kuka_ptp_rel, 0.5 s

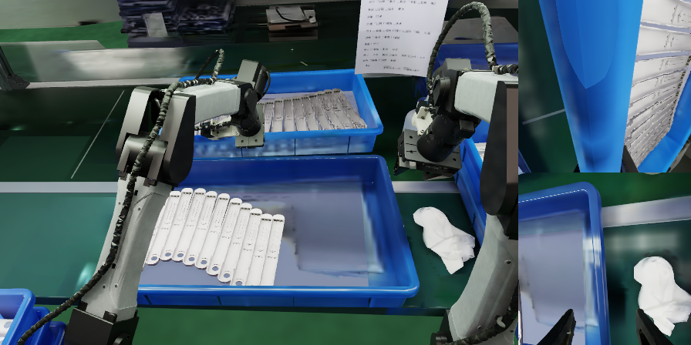R joints -5 97 73 -48 -12 1, 375 -251 153, 33 17 -93, -5 -98 -20, 56. L joints -19 141 117 -33 -8 -108, 580 74 87, 56 -4 -82, 83 4 56, 23. Camera -247 -25 701, 75 8 -66, 6 -100 -6

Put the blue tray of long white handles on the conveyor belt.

R: GRIP(55.4)
L: PTP_REL {A1 -0.14, A2 -1.66, A3 -6.04, A4 6.18, A5 -0.58, A6 0.24}
L: GRIP(0.0)
